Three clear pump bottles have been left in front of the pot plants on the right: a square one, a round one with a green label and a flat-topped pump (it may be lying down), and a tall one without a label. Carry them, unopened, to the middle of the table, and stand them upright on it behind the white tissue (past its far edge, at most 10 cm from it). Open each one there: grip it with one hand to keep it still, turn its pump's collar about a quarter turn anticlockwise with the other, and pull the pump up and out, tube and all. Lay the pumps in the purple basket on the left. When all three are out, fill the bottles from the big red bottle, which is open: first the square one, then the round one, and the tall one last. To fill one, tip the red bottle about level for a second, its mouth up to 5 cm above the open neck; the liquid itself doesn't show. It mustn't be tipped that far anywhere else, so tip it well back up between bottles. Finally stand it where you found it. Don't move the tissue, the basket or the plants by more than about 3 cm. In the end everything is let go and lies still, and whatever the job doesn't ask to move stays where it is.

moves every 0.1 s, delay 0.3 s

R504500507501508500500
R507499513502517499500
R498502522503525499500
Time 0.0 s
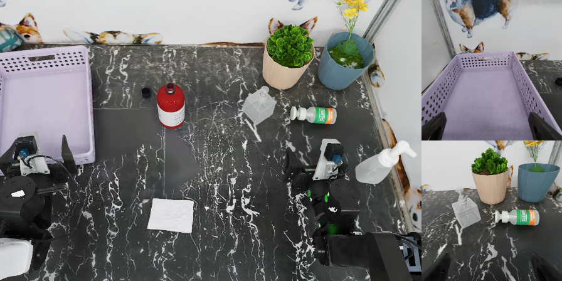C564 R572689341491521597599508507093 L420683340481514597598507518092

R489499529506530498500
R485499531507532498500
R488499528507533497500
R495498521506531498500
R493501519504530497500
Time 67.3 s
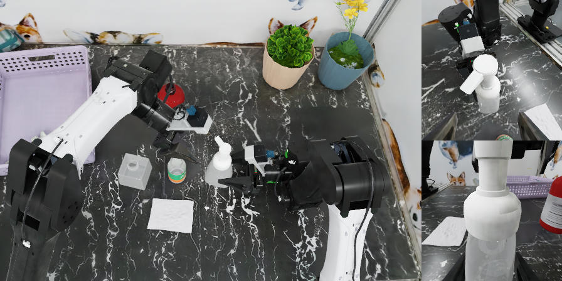C564 R520701330400503499499500600052 L510681334578554468462500408068

R499504499
R499503498 L500502500
R500503499
R500503499
R500503499
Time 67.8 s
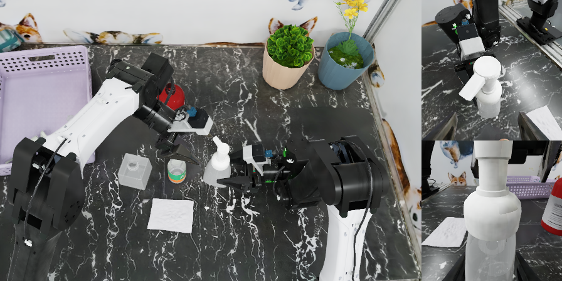C564 R519701330400503498498499600052 L511682333579552467461500408068

R500503499
R500503499
R500503499
R500503499
R500503499
R500503499
R500503499
R500502499 L506503501
R500502499 L513506501502499500500
R500502500499500500490 L518510498
L518512496
L515508498501499500500
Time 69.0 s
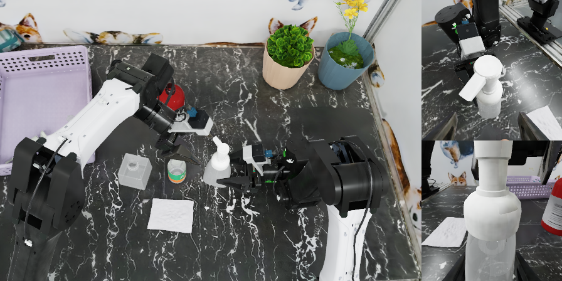C564 R519701330400503498498499600052 L512682333579552467461501408068

R500501500 L512502502
L509500503
L507502501
L506503499
L507501500502499501500
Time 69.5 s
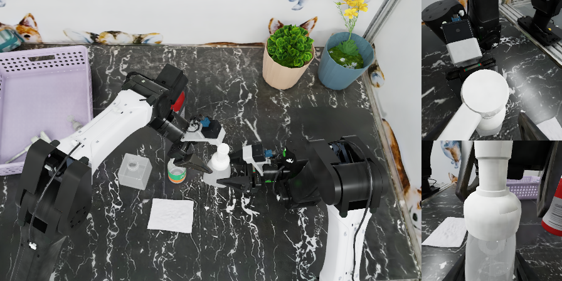C564 R519701329400503497497499600052 L518687331578552466461499408068

R500500501500501500490 L507499501
L505496502
L503497503
L500497504
L500496504
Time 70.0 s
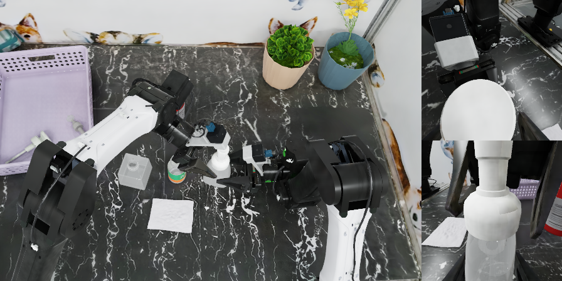C564 R519701329400503497497499600052 L521690329578552465461498408068

L499496504
L499496504
L499496503
L499495503
L500495502
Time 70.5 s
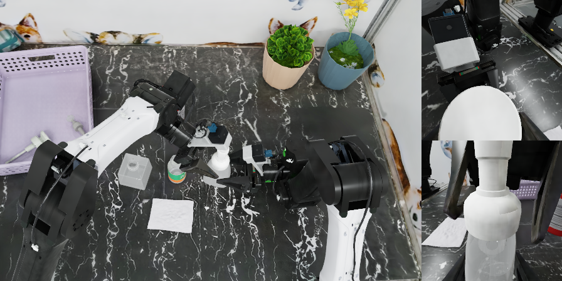C564 R519701329400503497497499600052 L521690329578552466461498408068

L500495501
L500496501
hold
hold
hold
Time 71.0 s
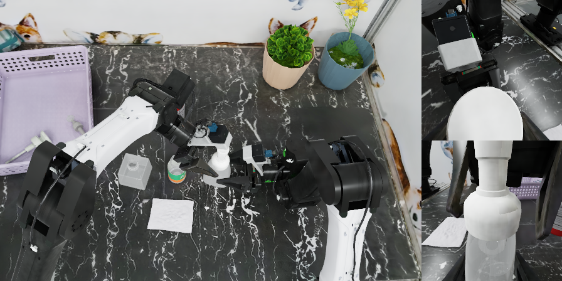C564 R519701329400503497497499600052 L521689329578553467462499408068

L500500500500501500460
L500500500500501500460
L500500501500501499460
L501500501500500499460
L501500501500500499460
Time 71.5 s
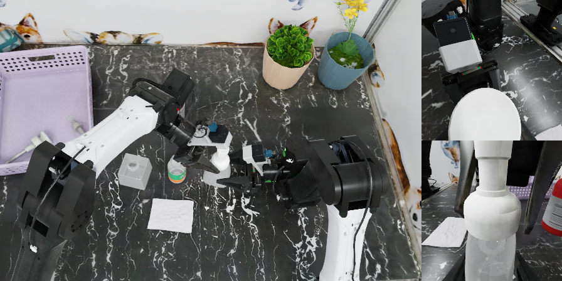C564 R519701329400503497497499600052 L521689329578553467462499408042

L501500501500501499460
hold
hold
hold
hold
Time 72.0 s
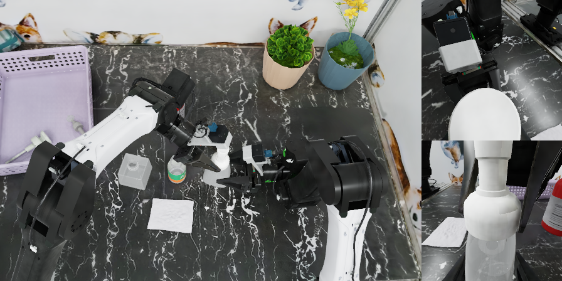C564 R519701330400503497497499600052 L521689329578554467462499408042

hold
hold
L501501500497494501490
L500503501494487503490
L499504503494479503490
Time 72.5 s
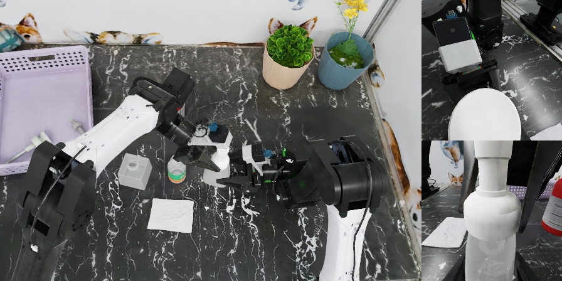C564 R519701330400503498498499600052 L521689329577554467461499408042

L499505506494473504490
L499504508496469504490
R502501501 L500505511497466504490
R502501501 L499504512498464504490
R502501501 L499504513498463503490
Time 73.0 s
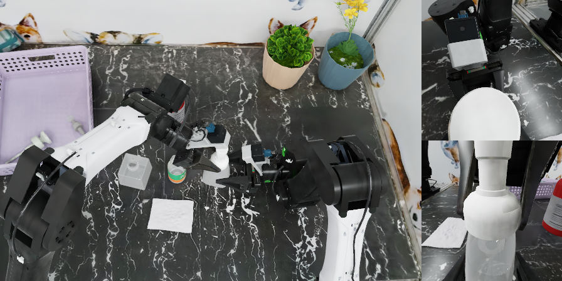C564 R519701329400503497497500600052 L521689329583552480478499403042

R502501501 L497504513499463502490
R502501501 L496504514499462502490
R502501501 L495503515500462501490
R502501501 L494503515501461501490
R502501501 L493502515502461500490
